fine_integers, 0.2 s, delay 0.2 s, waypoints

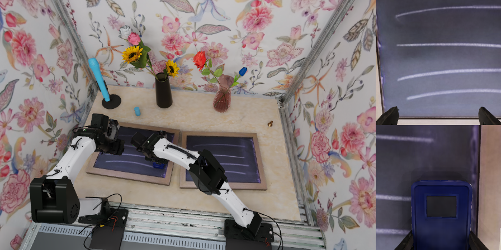R 286 108 40, 31 -3 -95, -9 -100 0, 52. L 274 314 116, 31 -2 -95, -6 -100 0, 80. Camera -145 -48 976, 56 3 -83, 9 -100 2
28602,10794,4047,30821,-1327,4966,5163,27413,31354,11646,30933,-979,4998,7953

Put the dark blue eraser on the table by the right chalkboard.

28629,10013,7322,30820,-1277,4908,1090,27369,31335,11591,30935,-835,4892,8014
